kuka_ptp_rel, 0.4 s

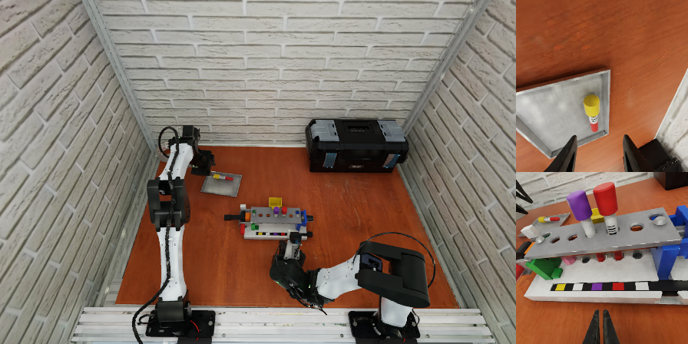R joints 73 105 33 32 55 49, 236 -8 52, 91 18 -38, 9 -97 -24, 3. L joints 3 140 127 -59 20 -77, 551 272 73, 31 -32 -90, 91 -17 38, 42. Camera -118 80 895, 62 0 -78, 0 -100 1

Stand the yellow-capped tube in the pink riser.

R: GRIP(2.9)
L: PTP_REL {A1 -0.06, A2 2.56, A3 2.80, A4 -1.52, A5 -0.18, A6 -0.07}
L: GRIP(41.3)
